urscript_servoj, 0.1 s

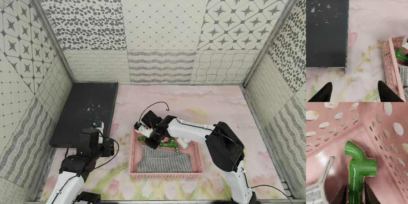R joints 49 123 91 -39 -3 -10, 309 68 31, 16 28 -95, 87 -50 -1, 27. L joints -9 44 35 -36 -4 -9, 249 274 147, 68 -7 -73, -1 -100 8, 70. Camera -117 65 886, 63 -1 -78, -1 -100 1
servoj([0.8537, 2.1384, 1.5832, -0.6757, -0.0469, -0.1821]) # right
rq_move(178) # right
servoj([-0.1547, 0.7617, 0.6049, -0.6354, -0.0628, -0.1582]) # left
rq_move(57) # left

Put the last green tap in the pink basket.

servoj([0.8554, 2.1406, 1.5888, -0.6854, -0.0387, -0.1757]) # right
rq_move(146) # right
rq_move(55) # left
